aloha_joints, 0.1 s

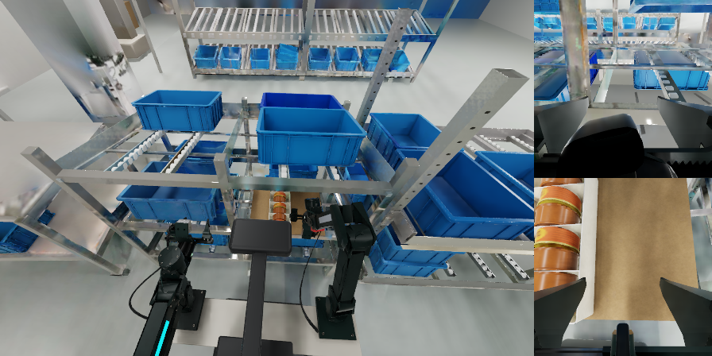R joints 10 112 46 12 2 -168, 409 -192 67, 58 8 -81, -1 -99 -10, 83. L joints 0 3 0 -3 1 -1, 245 255 259, 100 -3 -9, 3 100 -1, 84. Camera -113 -30 951, 65 3 -76, 5 -100 0
[0.005, 0.052, -0.001, -0.044, 0.022, -0.009, 1.00, 0.169, 1.958, 0.795, 0.214, 0.039, -2.936, 0.99]

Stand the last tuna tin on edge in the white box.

done
